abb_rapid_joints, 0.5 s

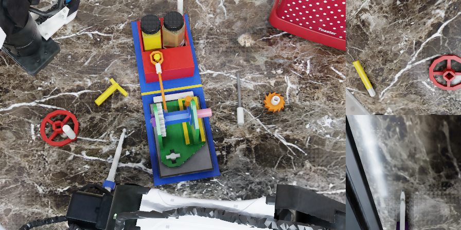R joints 80 115 85 -59 1 -2, 71 63 43, 1 0 -100, 99 -15 1, 20. L joints -12 104 106 -81 -12 30, 367 258 209, 22 15 -96, -63 -73 -26, 37. Camera 1 -2 853, 36 1 -93, 0 -100 -1
T_ROB_R: MoveAbsJ [79.7,114.6,84.5,-59.4,1.1,-1.7], vmax, fine, tool0;
T_ROB_R: g_MoveTo 20.1;
T_ROB_L: MoveAbsJ [-12.2,103.5,105.8,-81.2,-11.8,29.7], vmax, fine, tool0;
T_ROB_L: g_MoveTo 36.7;

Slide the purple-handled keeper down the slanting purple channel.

T_ROB_R: MoveAbsJ [79.0,117.1,82.5,-54.7,0.1,-1.9], vmax, fine, tool0;
T_ROB_R: g_MoveTo 19.7;
T_ROB_L: g_MoveTo 37.2;
